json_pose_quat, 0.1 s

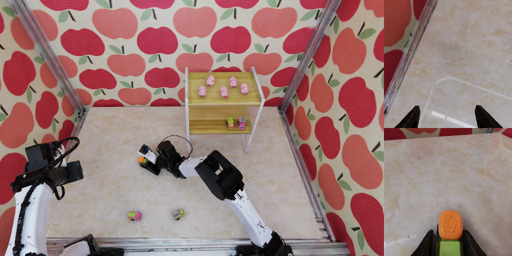R 392 175 17, 28 85 -45, 95 -31 1, 37. L 260 406 177, 53 17 -83, 33 -95 1, 69. Camera -110 -40 890, 63 -1 -78, -2 -100 0
{"right": {"position": [0.392, 0.175, 0.017], "rotation": [0.305, -0.688, -0.501, -0.426], "gripper": 0.037}, "left": {"position": [0.260, 0.406, 0.177], "rotation": [0.042, -0.944, -0.160, -0.286], "gripper": 0.069}}

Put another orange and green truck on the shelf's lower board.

{"right": {"position": [0.392, 0.178, 0.009], "rotation": [0.307, -0.694, -0.497, -0.421], "gripper": 0.028}, "left": {"position": [0.260, 0.405, 0.177]}}
